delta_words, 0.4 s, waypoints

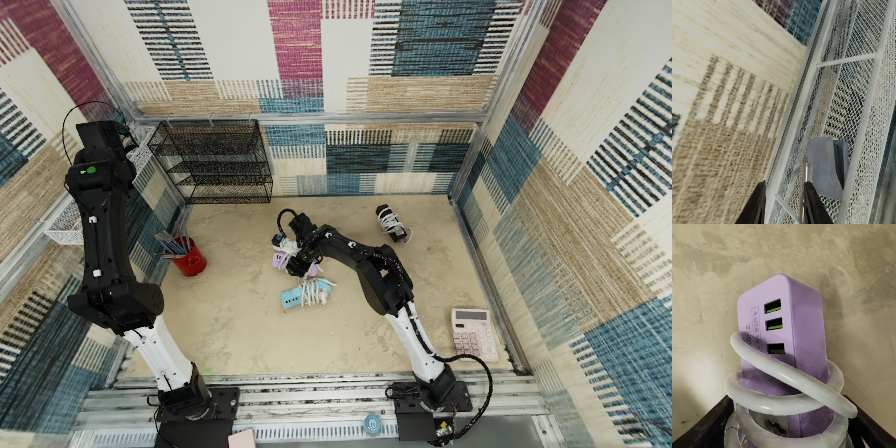R -143 852 516, -44 89 16, 36 1 93, 74. L -599 460 551, -78 39 49, 57 77 29, 26. Camera 890, -1 78 63, 100 1 0

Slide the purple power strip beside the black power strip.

R right 7 up 3 near 5 tipnear 2 tipright 1 close 41 L right 28 down 8 near 10 tipnear 4 tipright 1 open 1
